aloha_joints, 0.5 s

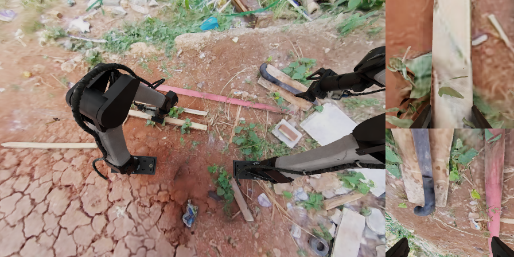R joints -35 113 89 -46 -19 81, 400 -508 221, 45 9 -89, -83 40 -38, 85. L joints -25 126 56 -32 -28 -107, 277 251 33, 4 50 -86, 98 -18 -6, 39. Camera 65 11 683, 23 1 -97, 4 -100 0
[-0.441, 2.191, 0.975, -0.561, -0.493, -1.873, 0.42, -0.612, 1.977, 1.547, -0.801, -0.338, 1.411, 0.91]

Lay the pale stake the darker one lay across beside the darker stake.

[-0.428, 2.191, 1.012, -0.568, -0.496, -1.862, 0.00, -0.612, 1.977, 1.547, -0.801, -0.338, 1.411, 0.92]
